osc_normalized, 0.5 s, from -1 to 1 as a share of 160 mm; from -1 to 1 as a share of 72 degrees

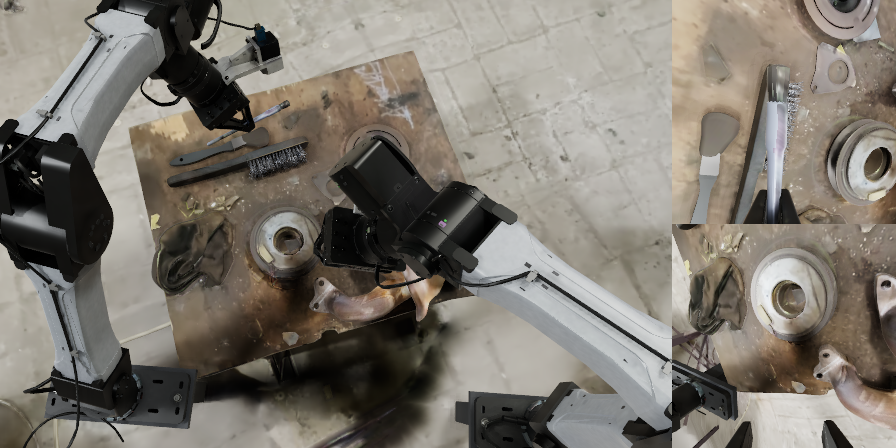R 202 12 173, 5 47 -88, 6 -88 -47, 41. L 401 160 118, -6 -45 -89, -78 -54 32, 8. Camera 30 5 844, 29 1 -96, 7 -100 1

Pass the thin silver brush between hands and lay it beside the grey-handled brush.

[-0.422, 0.314, -0.455, -0.230, -0.057, 0.417, 0.10, 0.138, 0.225, -0.197, 0.101, -0.115, -0.075, 1.00]
